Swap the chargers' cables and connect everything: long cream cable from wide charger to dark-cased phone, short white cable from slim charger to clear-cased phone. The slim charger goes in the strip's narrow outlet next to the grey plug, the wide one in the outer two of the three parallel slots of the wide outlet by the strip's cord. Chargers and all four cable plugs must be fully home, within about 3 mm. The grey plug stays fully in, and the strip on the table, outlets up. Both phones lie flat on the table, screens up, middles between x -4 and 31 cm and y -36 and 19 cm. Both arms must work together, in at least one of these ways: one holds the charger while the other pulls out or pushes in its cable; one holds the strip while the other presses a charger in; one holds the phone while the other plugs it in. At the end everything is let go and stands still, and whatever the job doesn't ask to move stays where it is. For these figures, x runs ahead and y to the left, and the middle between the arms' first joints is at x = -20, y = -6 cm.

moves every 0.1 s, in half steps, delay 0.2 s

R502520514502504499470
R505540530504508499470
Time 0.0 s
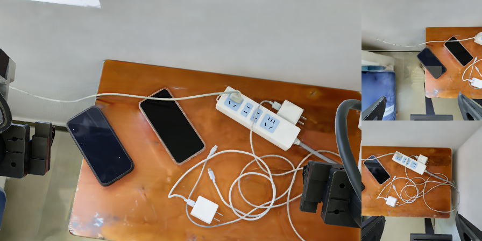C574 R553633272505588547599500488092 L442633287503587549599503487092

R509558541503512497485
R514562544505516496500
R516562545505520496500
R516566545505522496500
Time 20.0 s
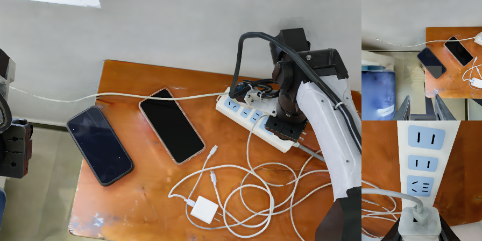C574 R553697304513599495548498588041 L442633288503587549599503487030

R465480509520496544490 L579532513514530485500
R468478510518494538490 L576524508514530485500
R468476510519494536490 L578526507514530483500
R468474512522496537490 L581528511516532483500
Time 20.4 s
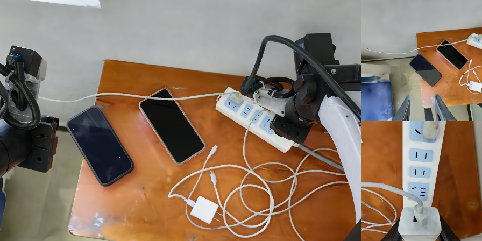C574 R550695306493599507550497587041 L450640292513584553597501476030

R470474511521496535490 L576526508512532484500
R469474509519496536490 L577528505512532484500
R468472512522496537490 L580528509516534485500
R470474511519496536490 L576526504512532486500
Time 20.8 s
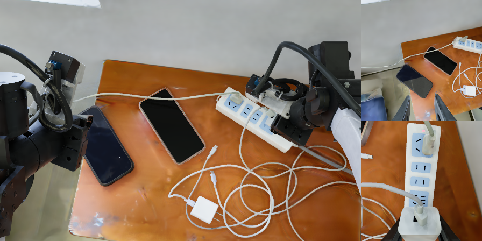C574 R548695307478596517551497586041 L461646296526579556593496462030

R469470509519496536490 L576528504512534486500
R468470512522496537490 L580526509514534485500
R469470509521496535490 L576530504510532486500
R471468509520498538490 L576536504508534485500
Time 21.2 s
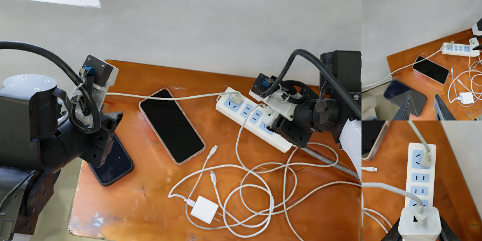C574 R546694309464589526552496585041 L472651299540571558586494448030

R469468509520498538490 L580542509510536484500
R471468509519498536490 L575540506509534487500
R469466508518498538490 L578544501507536487500
R469466508519498540490 L581540504510536486500
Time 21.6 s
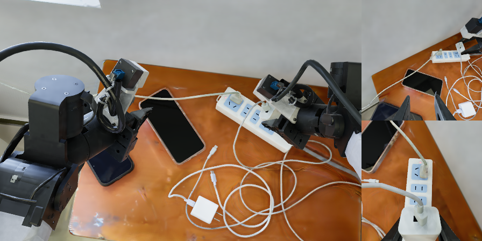C574 R543693311451580536553495584041 L484656303553563557576493436030

R473466506518498538490 L575538504509534487500
R472466504516498539490 L575542500507534487500
R470466505516498539490 L578542503510536486500
R471466503516498537490 L575540500509534489500
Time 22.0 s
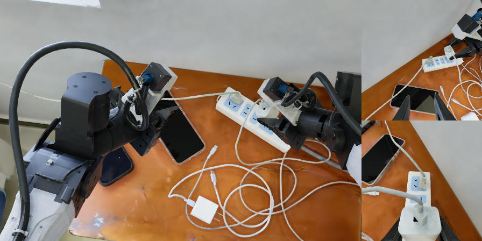C574 R541692312440567544555494583041 L495662307565555552565494424030

R471470501514498538490 L575546498507536489500
R471474503514498540490 L577544499509536489500
R471478503512496538490 L571540499509536489500
R469494501508496539490 L565552494507532489500
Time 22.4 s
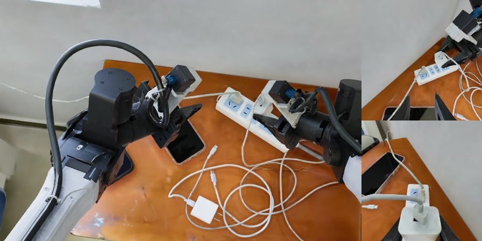C574 R538690315432551553557492582041 L506669310576547545553497415030

R467512502503496537490 L560550496507528489500
R471530494491494532490 L545540490504522492500
R478536490484494522490 L531544484499516496500
R485526492488494514490 L522536485501512497500
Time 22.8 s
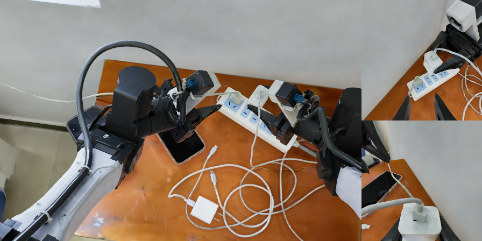C574 R536686317426532559559489580041 L515677312584540537541499409030

R486518496492494509490 L518542484499510498500
R489518497494494506490 L516544485498508501500
R489518497495494506490 L512530486498508501500
R489514497497494505490 L510524486499506498500
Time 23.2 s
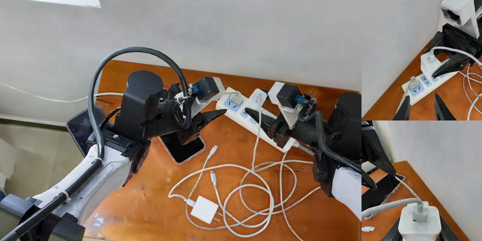C574 R535689317424530558560496580041 L518683312585539535538499408030

R489514497497496505490 L511520488501506497500
R489514497495496504490 L510528486498506501500
R489516497495494504490 L510530484496506501500
R489512499497494503490 L510526486
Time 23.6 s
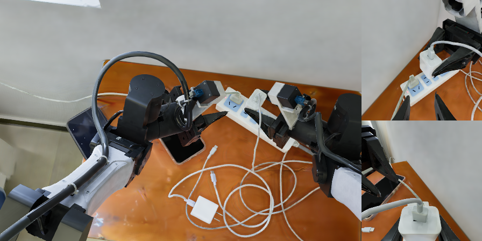C574 R535689317424529558560497580041 L519686312586538535538500407030

R492504500 L509524489
R494496502 L509520489
R497492505 L507514487
R500492506 L507510487
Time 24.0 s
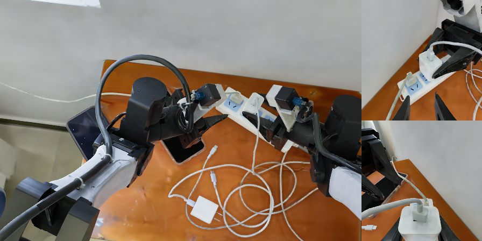C574 R534692316422529556558500581041 L519689312586539534537499407030

R500492506 L507508489
R500494506 L507506489
R501496504 L507506489
R501498502 L505506490
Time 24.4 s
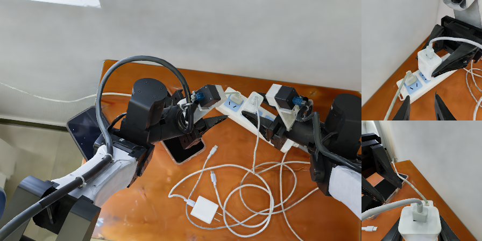C574 R533691316422529555558500582041 L519689312586539534537499407030

L504504492
L503502495
hold
hold
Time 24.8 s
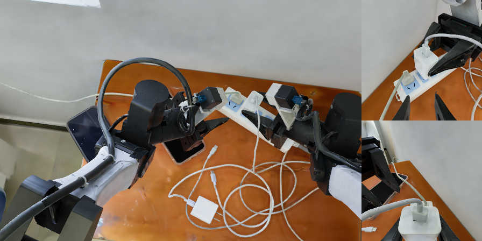C574 R533691316422529555558500582041 L520690311586539533536499407030

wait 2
R501502502
R499506503
R499508503
R499510504497500499490
R499508504
